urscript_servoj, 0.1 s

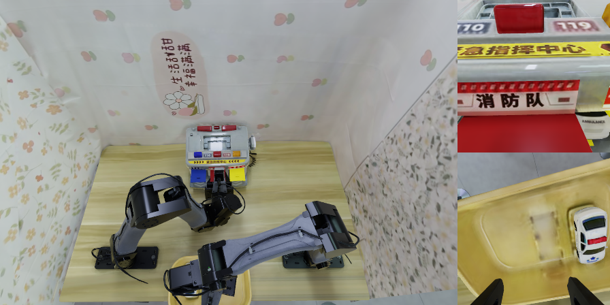R joints 104 101 82 -70 0 -66, -82 7 104, -2 1 -100, 19 98 1, 63. L joints -69 120 43 49 -68 -27, 287 5 51, 99 2 -16, 2 -100 -1, 42. Camera -163 -25 898, 55 -1 -84, -1 -100 0
servoj([1.8073, 1.7560, 1.4314, -1.2162, -0.0054, -1.1478]) # right
rq_move(81) # right
servoj([-1.2107, 2.0998, 0.7532, 0.8559, -1.1912, -0.4700]) # left
rq_move(140) # left

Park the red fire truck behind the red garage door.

servoj([1.7810, 1.9679, 1.6463, -1.1377, 0.0185, -1.3968]) # right
rq_move(83) # right
servoj([-1.2105, 2.1029, 0.7481, 0.8376, -1.1993, -0.4870]) # left
rq_move(255) # left
